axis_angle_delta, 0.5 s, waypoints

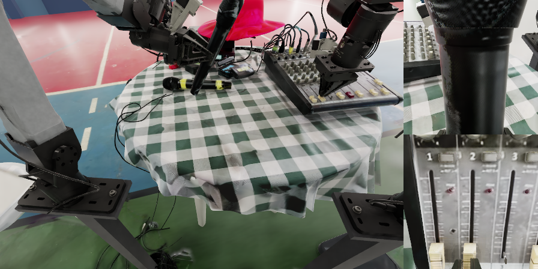R 287 -250 77, 19 4 -98, 20 -98 0, 7. L 299 49 174, -11 -97 -24, -99 10 4, 36. Camera -168 13 338, 73 11 -68, 10 -99 -5

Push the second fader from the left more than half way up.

right position: 0.0 0.0 0.0; rotation: 0.97 -0.14 -0.20 0.4; gripper: 0.6
left position: 0.1 0.0 0.5; rotation: -0.21 -0.97 -0.14 1.6; gripper: 0.0
